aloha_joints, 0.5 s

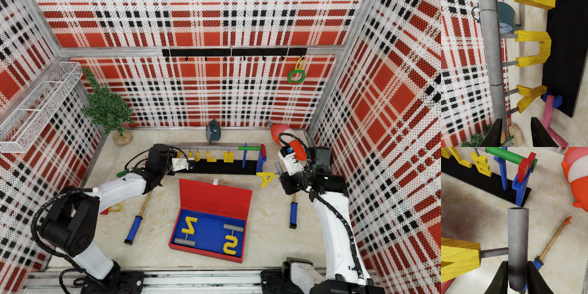R joints -8 64 63 -54 -18 -26, 288 -295 222, 58 22 -78, 38 -92 2, 19. L joints -26 97 58 7 -13 80, 450 133 148, 84 -15 -52, -52 6 -85, 32. Camera -124 -61 882, 65 -1 -76, -1 -100 0
[-0.446, 1.698, 1.008, 0.122, -0.227, 1.394, 0.37, -0.144, 1.125, 1.099, -0.947, -0.309, -0.446, 0.21]

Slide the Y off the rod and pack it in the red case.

[-0.446, 1.686, 1.012, 0.174, -0.270, 1.386, 0.37, -0.174, 1.087, 1.056, -0.843, -0.362, -0.385, 0.16]
